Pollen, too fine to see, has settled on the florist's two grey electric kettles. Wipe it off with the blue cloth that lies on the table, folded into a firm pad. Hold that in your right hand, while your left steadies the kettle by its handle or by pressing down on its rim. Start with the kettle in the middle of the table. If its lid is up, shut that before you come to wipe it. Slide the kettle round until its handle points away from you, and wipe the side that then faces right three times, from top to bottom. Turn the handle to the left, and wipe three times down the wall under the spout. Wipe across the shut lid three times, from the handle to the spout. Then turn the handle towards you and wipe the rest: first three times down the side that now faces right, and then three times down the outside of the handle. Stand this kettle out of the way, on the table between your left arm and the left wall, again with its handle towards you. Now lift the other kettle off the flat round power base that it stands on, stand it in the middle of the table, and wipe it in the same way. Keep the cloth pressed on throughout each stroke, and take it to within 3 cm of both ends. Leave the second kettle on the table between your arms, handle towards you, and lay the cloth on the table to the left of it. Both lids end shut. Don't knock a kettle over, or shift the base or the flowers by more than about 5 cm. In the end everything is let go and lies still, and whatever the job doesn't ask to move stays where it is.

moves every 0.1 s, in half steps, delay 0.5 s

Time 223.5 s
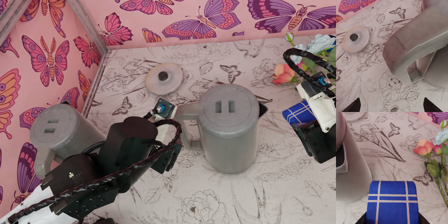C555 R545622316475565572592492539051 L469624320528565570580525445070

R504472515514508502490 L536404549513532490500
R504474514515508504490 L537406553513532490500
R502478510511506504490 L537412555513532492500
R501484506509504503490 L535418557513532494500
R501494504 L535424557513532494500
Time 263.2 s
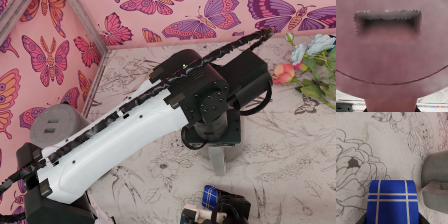C555 R494660287467565568528437573051 L497623310502598519599500489034

R525392514545504479490 L494502489
R525388518545506479490 L492502489
R526388522545506479490 L492500489
R524384526543506479490 L492500489
R529412540536508484490 L492502487492500501490
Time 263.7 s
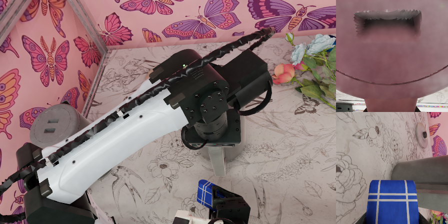C555 R493643285468553579522423561051 L497623310502598519599500489034

R529434552527510490490 L491502483492500501490
R531466556519514495490 L488502476488502502490
R534486551515516496490 L487504468485502504490
R527524530512512496490 L485504470486502504490
R523556515507508495490 L485504472486500504490
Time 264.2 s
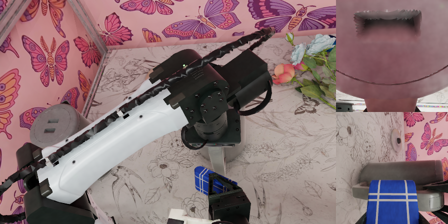C555 R494624288470537588509409542051 L497623310502598519599500489034

R518566509505506493490 L484504474486500504490
R522586511495510495490 L484504474486500504490
R527602514488514498490 L484504474486500504490
R531606515477518508490 L482504475486500504490
R533598517472520517490 L482504475486500504490
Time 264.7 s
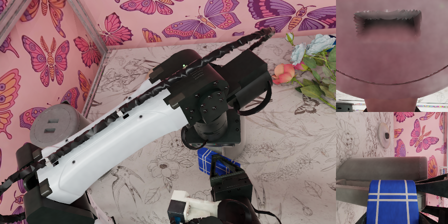C555 R497623296474532591508407535051 L497623310502598519599500489034

R533596519467522519490 L482504475486500504490
R537604518464524518490 L482504475486498504490
R542614520462526514490 L482504477486498504490
R548620519459528513490 L482504477489498506490
R550616520461528510490 L482502477489500506490
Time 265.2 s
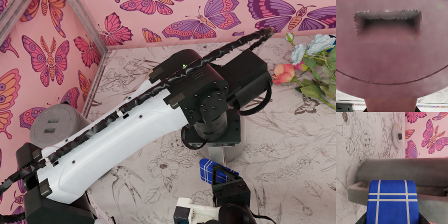C555 R496637295472539588509410543051 L497623310503598519599500489034

R552610522465530508490 L482502477489500506490
R552586522474528502490 L480502479489500506490
R554566524484528499490 L480502479489500506490
R544540507491522497490 L483502480488500504490
R536526496497518494490 L485502482490500504490
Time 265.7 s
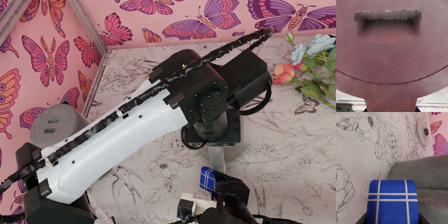C555 R495655295467557575525429565051 L497623310503598520599499490034

R530522487499516494490 L487502482490500504490
R525518482501512492490 L489502483490500504490
R522514482501510492490 L489502483492500503490
R515510481501508494490 L490502485492500503490
R512506486503508495490 L490502485492500501490
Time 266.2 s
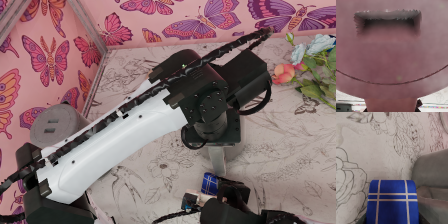C555 R495662295465565568533441574051 L497623310503598520600499490034

R510502488504508497490 L490500487492500501490
R506500489504506499490 L492500487494500501490
R504498489504506499490 L494500487494500501490
R507496495506506499490 L494500489494498501490
R510496498506508497490 L492500489494498501490
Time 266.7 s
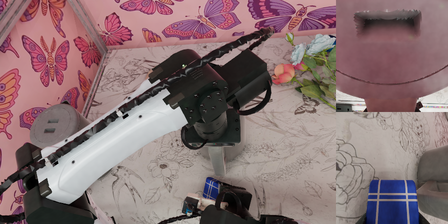C555 R495664292467567566533442575051 L497623310503598520599499490034

R511496504506508497490 L492500489494498501490
R513496504506508497490 L492500489494498501490
R511494504506508499490 L492500489494498501490
R509494505506508499490 L492500489494498501490
R509494505506508499490 L494500489494500501490
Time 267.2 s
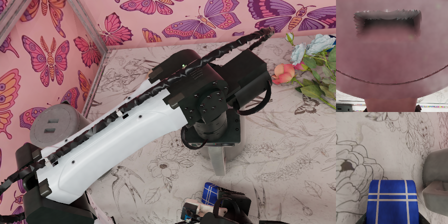C555 R494664289466567565532443576051 L497623310503598520599499489034

R509494505506508499490 L494500489494500501490
R509494505506508499490 L494500489494500501490
R509494505506508499490 L494500489494500501490
R509494505506506499490 L494500489494500501490
R507496505504504499490 L494500489494500501490
R505498503 L494500489494500501490
L494500489494500501490
L494500489494500501490
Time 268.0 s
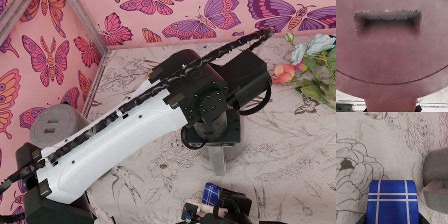C555 R495664289467567566533443575051 L497623310503598520599499489034

R503468493511500494490 L497502492
R502440488520498489490 L502502498496500501490
R501412482528496485490 L505502503498500498490
R501424492523498490490 L505502503
R512424498526500486490 L505502503
R519426503529500479490 L507502503
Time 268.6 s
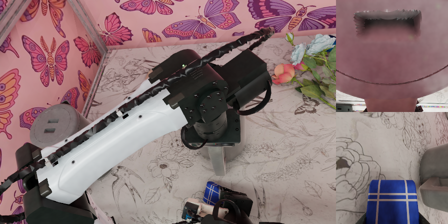C555 R496664289469566568534440573051 L497623310503598520599499489034

R518414499533496479490 L505502503
R512400502535496480490 L505502503
R511396508537496480490 L505502503
R510398513537498478490 L505502503
R513400518537498476490 L505502503
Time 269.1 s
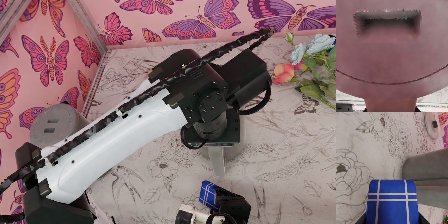C555 R494651286470558576529430565051 L497623310503598520599499489034

R516400522537498476490 L505502503
R516398524537498476490 L505502503
R518422536529500481490 L504502499
R516444550520502489490 L504502497496500501490
R518474550513506494490 L500504490492500501490
